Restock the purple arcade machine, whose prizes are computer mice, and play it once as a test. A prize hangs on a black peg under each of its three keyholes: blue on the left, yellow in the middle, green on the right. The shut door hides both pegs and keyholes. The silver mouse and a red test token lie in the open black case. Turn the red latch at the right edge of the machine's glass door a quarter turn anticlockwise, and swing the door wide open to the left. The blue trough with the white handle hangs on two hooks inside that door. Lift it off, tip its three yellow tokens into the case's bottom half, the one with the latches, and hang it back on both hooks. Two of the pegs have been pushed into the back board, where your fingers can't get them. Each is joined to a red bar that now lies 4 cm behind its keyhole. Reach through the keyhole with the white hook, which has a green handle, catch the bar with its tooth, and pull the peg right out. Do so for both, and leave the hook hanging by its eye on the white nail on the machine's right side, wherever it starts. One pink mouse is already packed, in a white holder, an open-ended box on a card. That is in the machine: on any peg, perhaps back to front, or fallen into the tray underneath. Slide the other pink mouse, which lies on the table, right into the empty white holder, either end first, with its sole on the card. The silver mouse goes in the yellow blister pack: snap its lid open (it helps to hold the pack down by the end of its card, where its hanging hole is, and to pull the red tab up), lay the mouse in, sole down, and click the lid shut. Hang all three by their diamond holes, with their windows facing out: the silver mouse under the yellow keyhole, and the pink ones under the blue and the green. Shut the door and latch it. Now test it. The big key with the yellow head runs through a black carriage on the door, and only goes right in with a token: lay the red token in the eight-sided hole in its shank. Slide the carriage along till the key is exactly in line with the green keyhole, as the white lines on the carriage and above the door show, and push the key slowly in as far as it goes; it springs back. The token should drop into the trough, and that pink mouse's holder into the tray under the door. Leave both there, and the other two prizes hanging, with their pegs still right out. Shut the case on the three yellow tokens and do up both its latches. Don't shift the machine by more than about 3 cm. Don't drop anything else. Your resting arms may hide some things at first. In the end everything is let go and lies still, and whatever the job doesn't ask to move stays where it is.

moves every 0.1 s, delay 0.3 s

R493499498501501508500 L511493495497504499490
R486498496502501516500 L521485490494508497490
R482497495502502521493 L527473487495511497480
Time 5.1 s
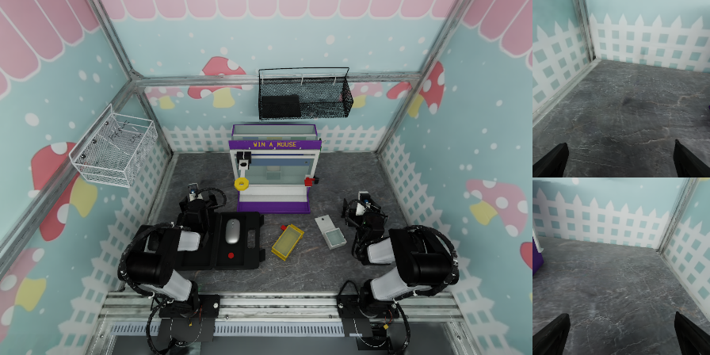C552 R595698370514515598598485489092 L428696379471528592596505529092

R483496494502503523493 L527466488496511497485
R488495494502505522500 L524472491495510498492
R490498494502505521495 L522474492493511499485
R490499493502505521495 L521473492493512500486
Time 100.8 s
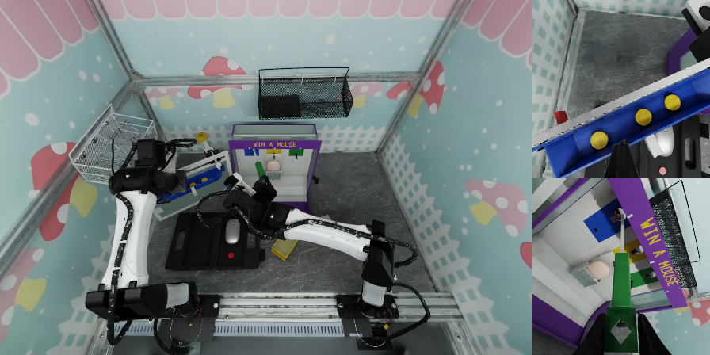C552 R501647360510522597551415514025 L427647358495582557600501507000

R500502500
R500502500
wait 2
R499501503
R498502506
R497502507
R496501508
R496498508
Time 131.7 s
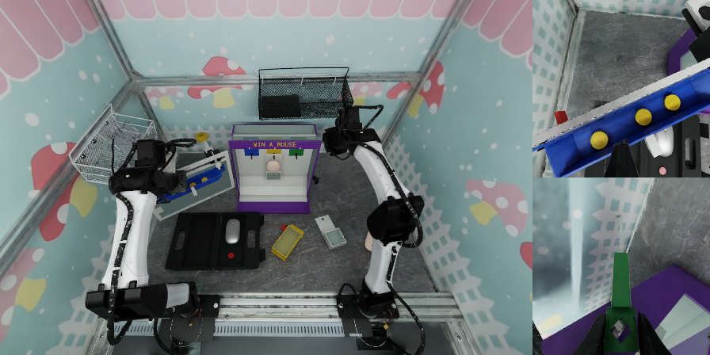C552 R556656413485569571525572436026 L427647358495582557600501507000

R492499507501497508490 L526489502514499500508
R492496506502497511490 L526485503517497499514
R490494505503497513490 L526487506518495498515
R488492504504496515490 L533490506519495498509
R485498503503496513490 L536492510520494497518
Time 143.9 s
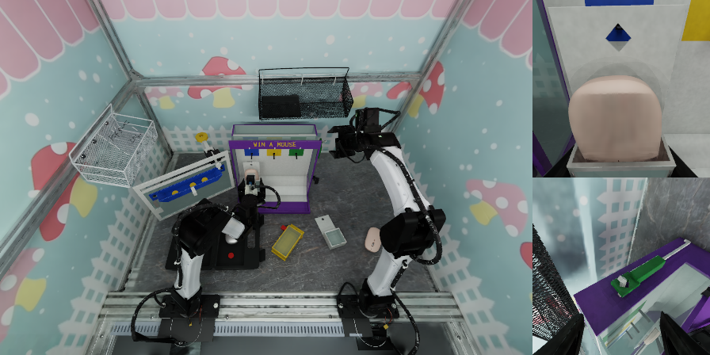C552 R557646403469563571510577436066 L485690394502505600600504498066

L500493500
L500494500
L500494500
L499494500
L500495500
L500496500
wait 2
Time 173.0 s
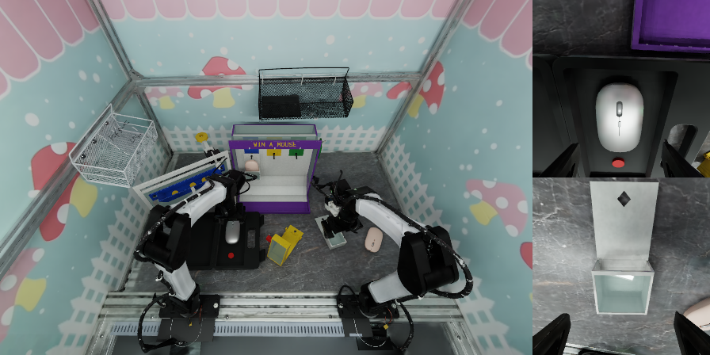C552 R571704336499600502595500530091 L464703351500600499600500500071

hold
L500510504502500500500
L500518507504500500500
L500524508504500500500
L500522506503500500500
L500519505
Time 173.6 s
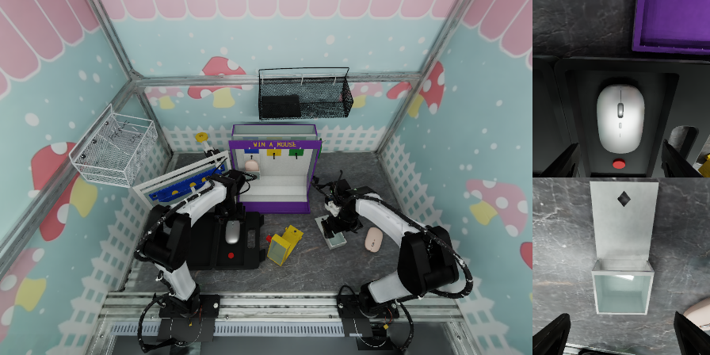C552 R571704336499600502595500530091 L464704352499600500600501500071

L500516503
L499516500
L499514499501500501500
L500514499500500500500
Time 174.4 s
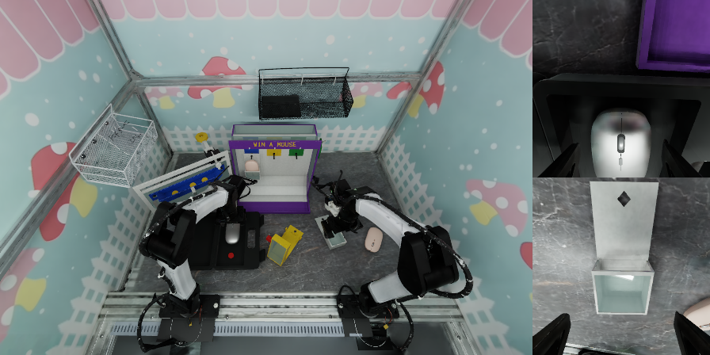C552 R571704336499600502595500530091 L464712353498600502600502500071

L502507496
L502505496
L502505496
L502505496
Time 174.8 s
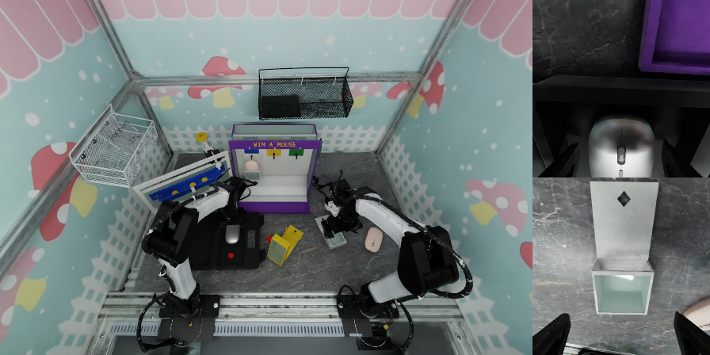C552 R571704336499600502595500530091 L464714353498600501600502500071

L502505496
L502504496
L502502498
L502501499
hold
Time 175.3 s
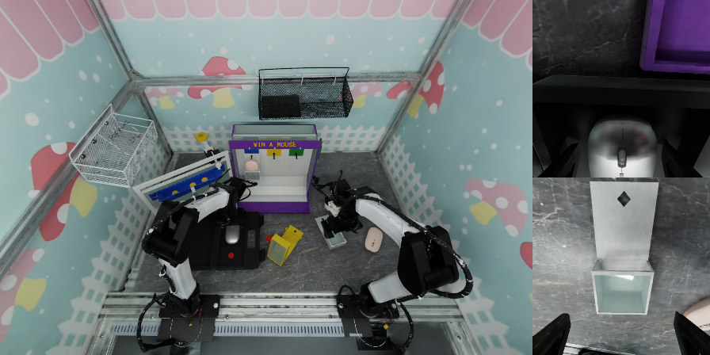C552 R571704336499600502596500530091 L464715352498600501600502500071

hold
hold
hold
L500500499500500500471
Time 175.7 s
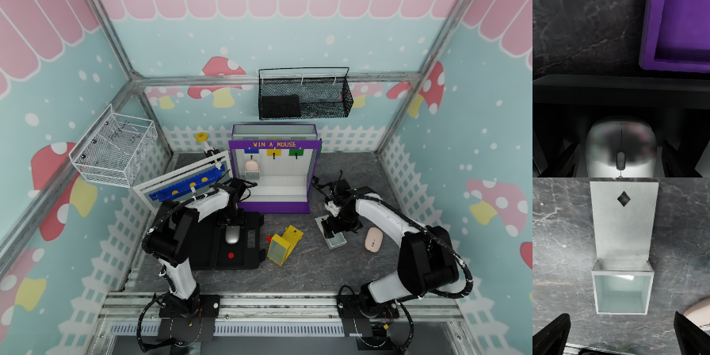C552 R571704336499600502596500530091 L464715352499600501600501500071

L500500499500500500471
L500500500500500500484
L500500500500500500487
L500499500500500500487
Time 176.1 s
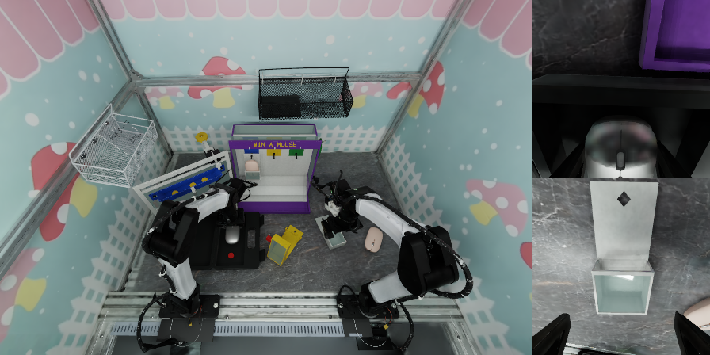C552 R571704336499600502596500530091 L464716352499600501600501500056

L500499500500500500487
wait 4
L499485497499500501490
L497470493
L505454495499504501490
L513442500502507499490
L527454505504511499490
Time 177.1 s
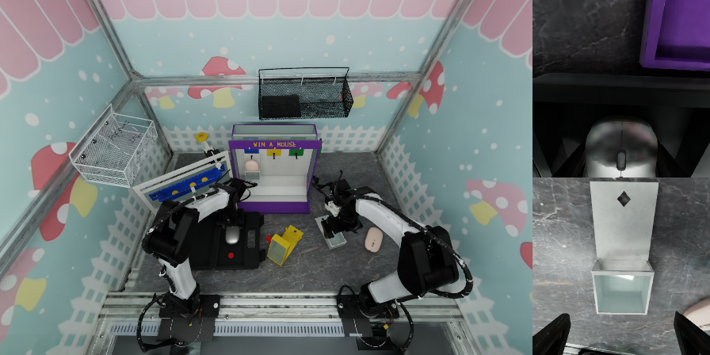C552 R571704336499600502596500530091 L463715351498600498600502500056

L535473503502515499490
L539489503500517501490
L527496504499513501490
L528498506500513501490
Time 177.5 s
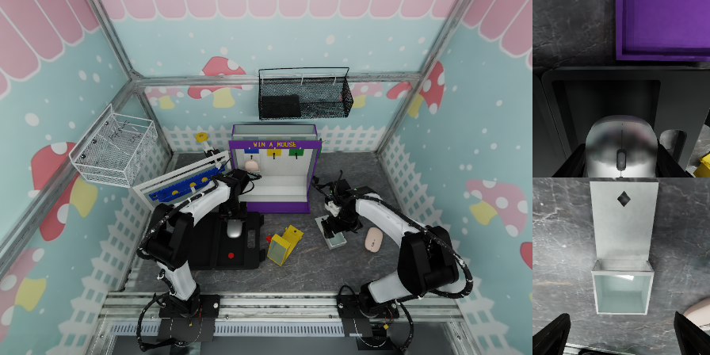C552 R571704336499600502596500530091 L471701353500600503600500492056

L531496506501515501490
L539494510502517500490
L544494510502518500490
L543495508502518501490
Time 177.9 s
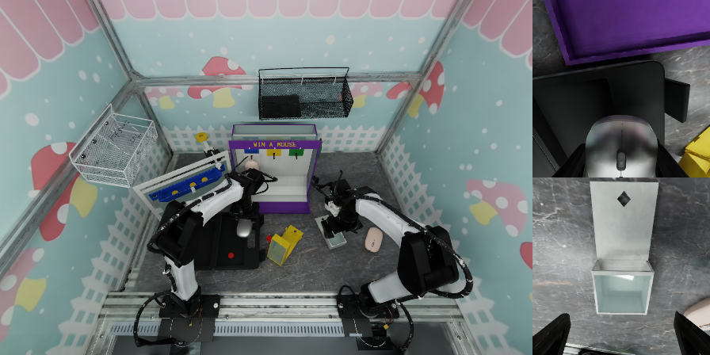C552 R571704336499600502596500530091 L481701354500600502598501478056

L540494508502517501490
L540495504502516501490
L540496501501515501490
L539497499501513501490
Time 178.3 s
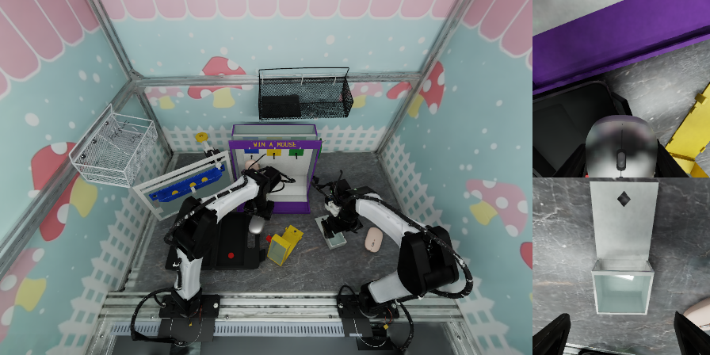C552 R571704336499600502596500530091 L496700356501600504592500461056

L539499493500511502490
L537500486500508502490
L533501484500506502490
L529502481500504501490
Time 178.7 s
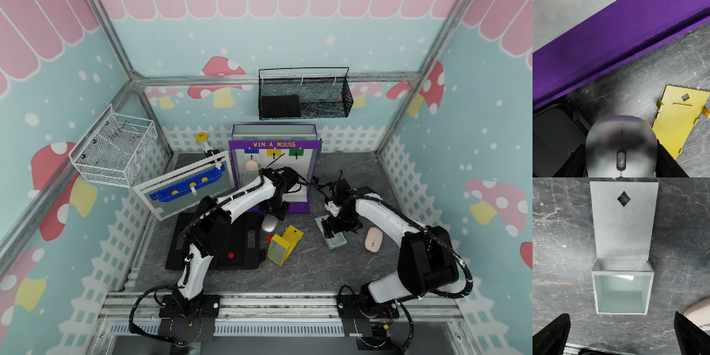C552 R571704336499600502596500530091 L510700355503600505586500448056

L525502483500503501490
L522502485499502501490
L520501489
L514501493500500500490
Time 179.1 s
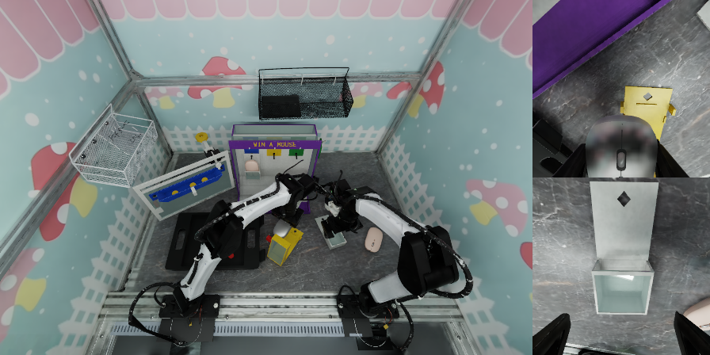C552 R571704336499600502596500530091 L521701348502600504580500441056

L505504493499500501490
L500506494499500502490
L498508494498500503490
L497510494498500503490
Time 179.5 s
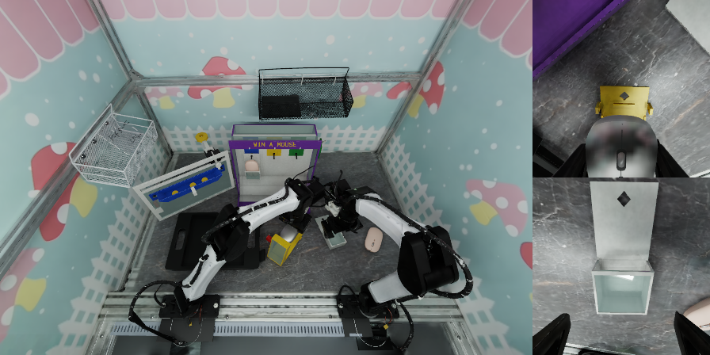C552 R571704336499600502596500530091 L526702344502600503579500439056

L496510495498500503490
L496512494498500503490
L497510495
L500508497
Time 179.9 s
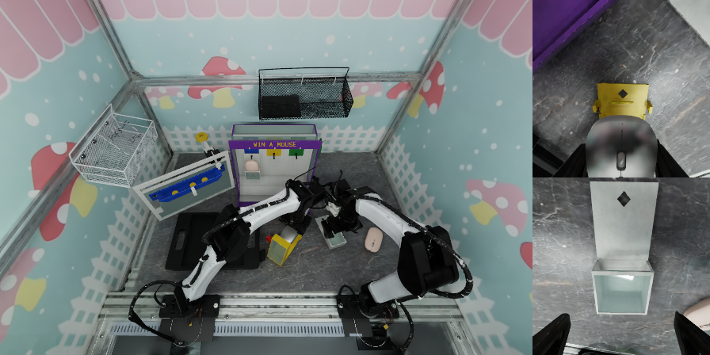C552 R571704336499600502596500530091 L525703343500600502579501439056

L501504499
L503499501
L503499501
L503498501
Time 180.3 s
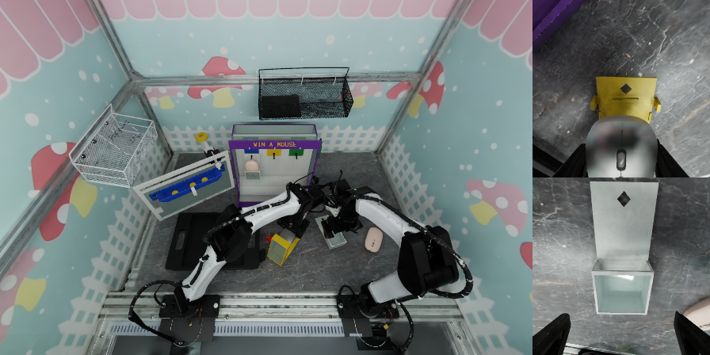C552 R571704336499600502596500530091 L523706342497600500579502438056

L503498500
L502498500
L502498500
L501498501
hold
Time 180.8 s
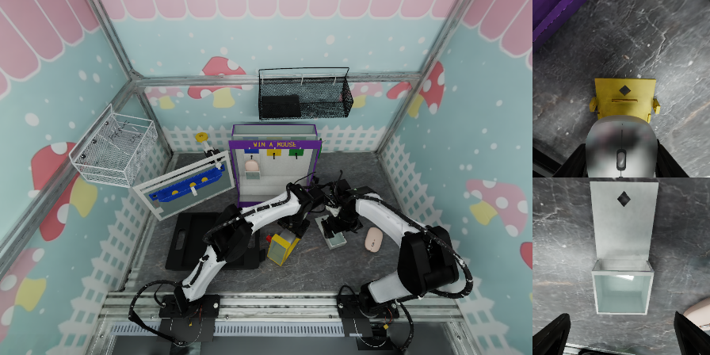C552 R571704336499600502596500530091 L524707342498600500579502438056

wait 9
L502504500502499499490
L503510500505499498490
L499515496504499499490
L496514493503499500490
L498507497503499499490
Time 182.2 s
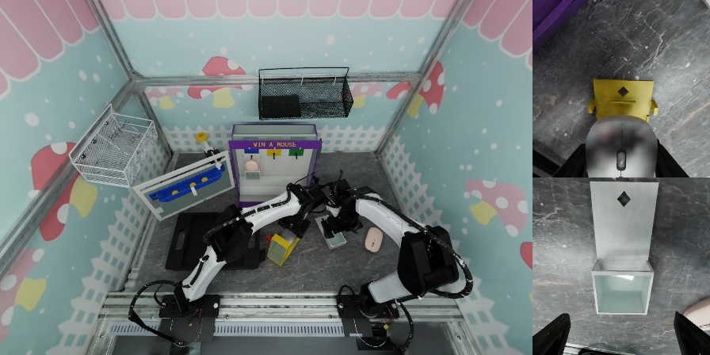C552 R571704336499600502596500530091 L524708342499600501579502439056

L499504499504499498490
L498503500503500499490
L497502500
L497503499
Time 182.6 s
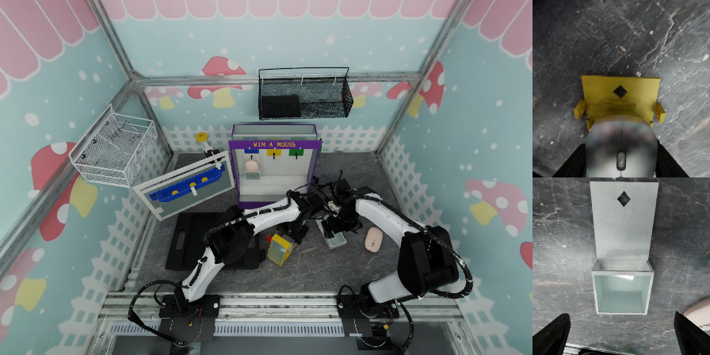C552 R571704336499600502596500530091 L523713339498600501580502439056

L495504497501500501490
L494505496
L495504496500500502490
L495503496
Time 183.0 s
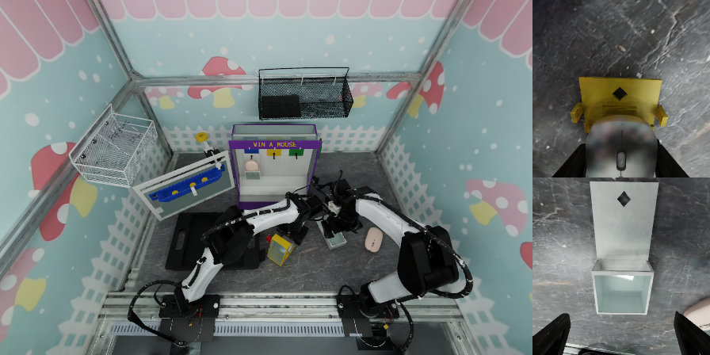C552 R571704336499600502596500530091 L522715338498600502579502439056

L496501498
L496501498
L497500499
L497500499
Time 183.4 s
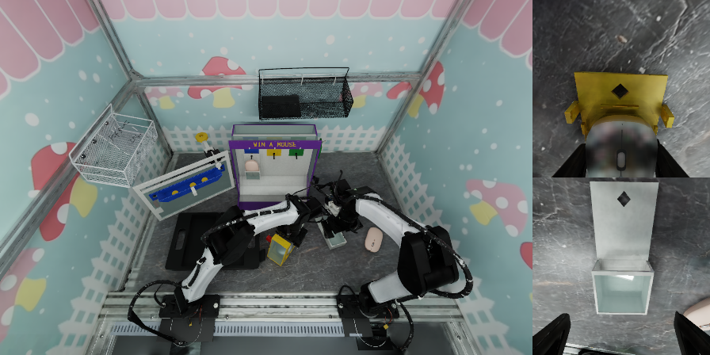C552 R571704336499600502596500530091 L522716337497600501579503439056

L497499499
L497499499
L498498500
L499498500
hold
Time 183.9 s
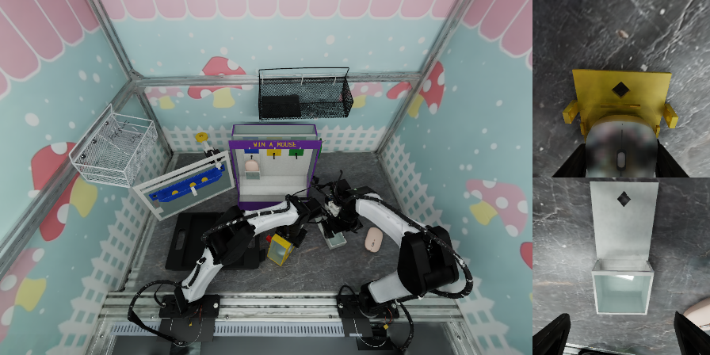C552 R571704336499600502596500530091 L521716337497600501579503439056

hold
hold
hold
L500501500
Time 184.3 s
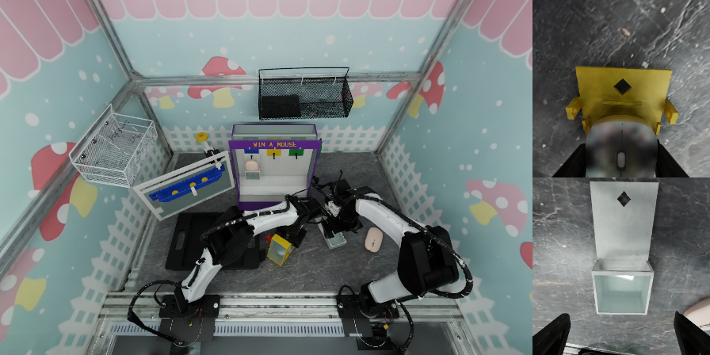C552 R571704336499600502596500530091 L521716337497600502579504439056

L500502500
L500502500499500500519
L500502500499500500519
L500501500499500500514
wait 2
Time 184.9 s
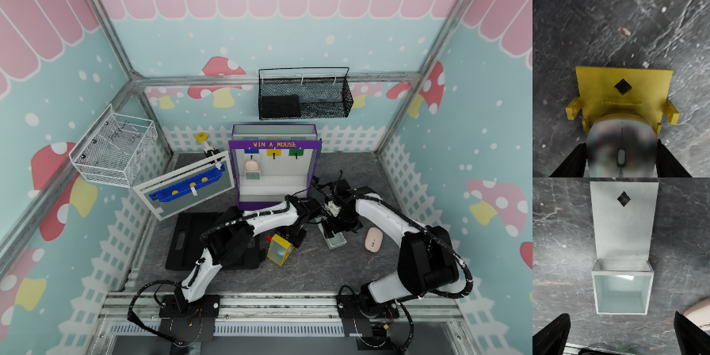C552 R571704336499600502596500530091 L521716337497600502579504439074

hold
L496487497498500502500
L492472494497501504500
L496459504498500503500
L500451514
L497442513505498495491
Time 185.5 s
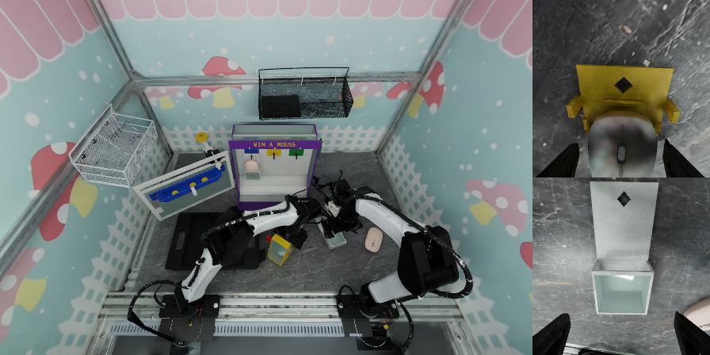C552 R571704336499600502596500530091 L521714337495600501579504439074

L487443508508497492491
L476447491509498491483
L479438484513499487488
L483449477513500488470
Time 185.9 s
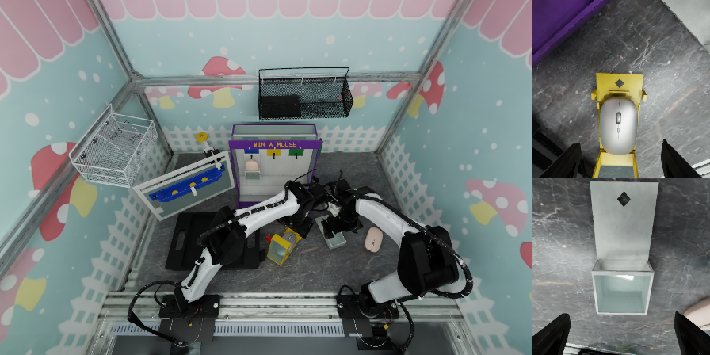C552 R571704336499600502596500530091 L523696340503600506580501440066

L486466474511501491476
L490485472507502495487
L488500473507500497495
L486504472509498496500
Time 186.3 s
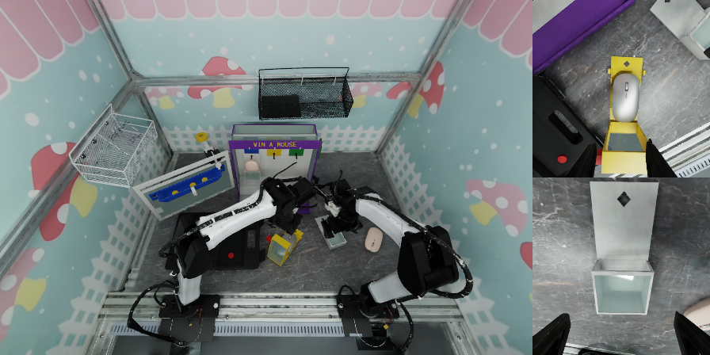C552 R571704336499600502596500530091 L514677332515597517580498440031

L487503477509497495500
L495510485507498495500
L503522494505500496500
L505538504503500500500
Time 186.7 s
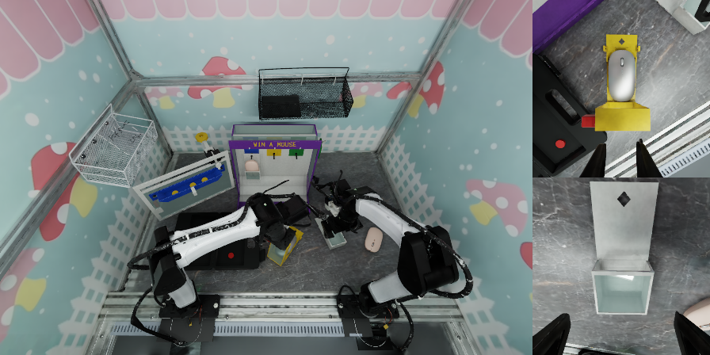C552 R571704336499600502596500530091 L508678319517596520578500437026

L506544511501501502500
L509530513
L520519523502502499500
L528510532501502498500
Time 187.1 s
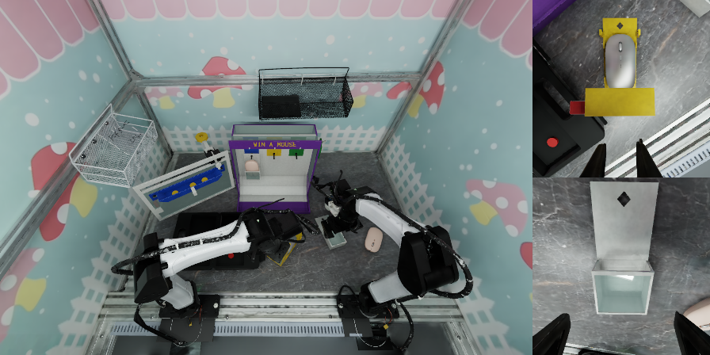C552 R571704336499600502596500530091 L506686317517596522578500437026

L527505531501502498500
L530507533501502496500
L529512533502502496500
L527513530502502497500
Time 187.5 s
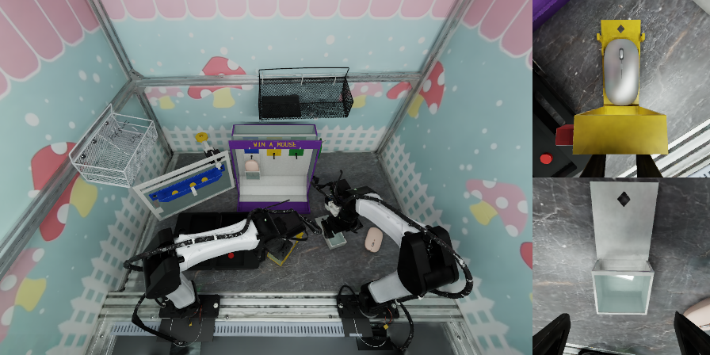C552 R571704336499600502596500530091 L511691323516596522578501437026

L526518529502502497500
L523519525501502497500
L522519525501501497500
L519517522501501497500
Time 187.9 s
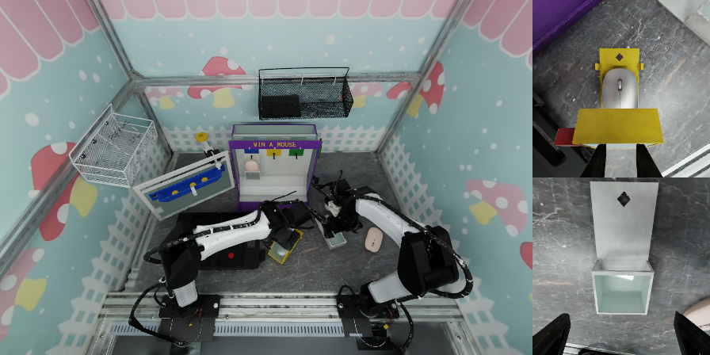C552 R571704336499600502596500530091 L517695331518596522577500437026

L515516517501501498500
L512515513501501499500
L510514511
L508514510501500500500
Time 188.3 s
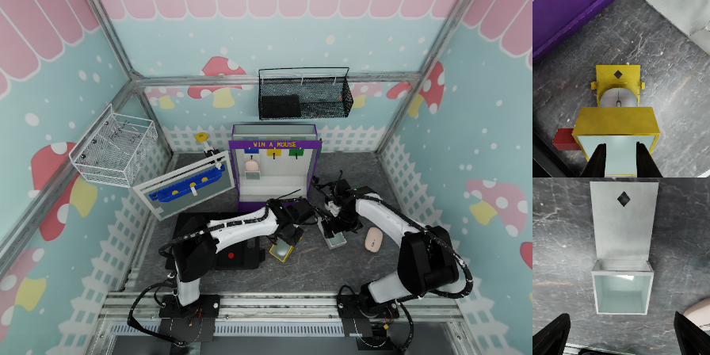C552 R571704336499600502596500530091 L520700335518596522578500437026

L507514509
L506515509
L505516509501499501500
L503516508
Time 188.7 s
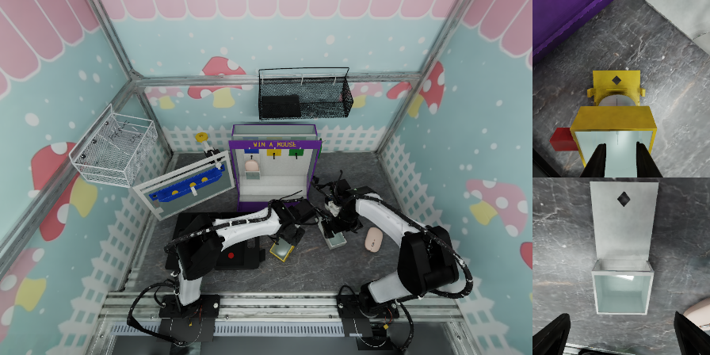C552 R571704336499600502596500530091 L522702336518596522577500437026

L502515507
L501511507
L501510507
L501510507
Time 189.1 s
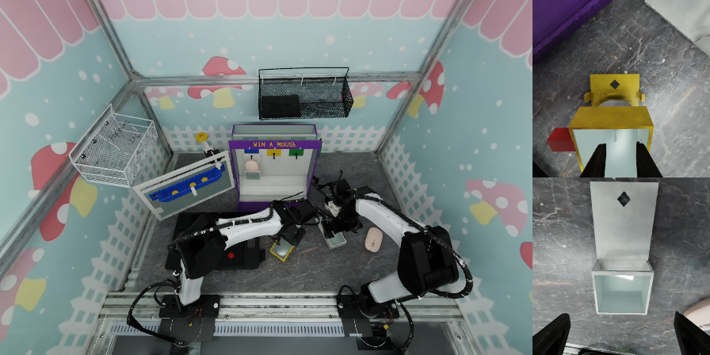C552 R571704336499600502596500530091 L523704337518596522577500437026

L501510507
L500509506
L500504505
L500500503
